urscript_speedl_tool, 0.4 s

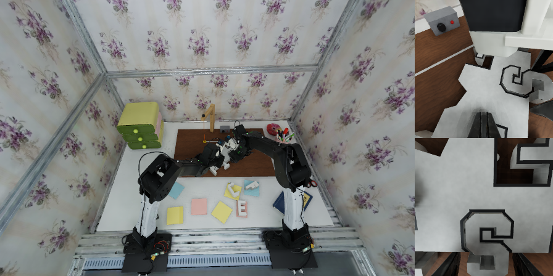R 151 829 542, -16 97 20, 78 0 62, 57. L 62 812 549, 48 57 67, 81 0 -58, 6. Camera 866, -1 77 64, 100 2 0

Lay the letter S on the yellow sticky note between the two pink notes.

speedl(in_tool([-0.002, 0.003, 0.000, 0.01, 0.01, 0.00]), a=5) # right
rq_move(140) # right
speedl(in_tool([-0.005, 0.000, 0.004, 0.01, -0.05, 0.00]), a=5) # left
rq_move(238) # left
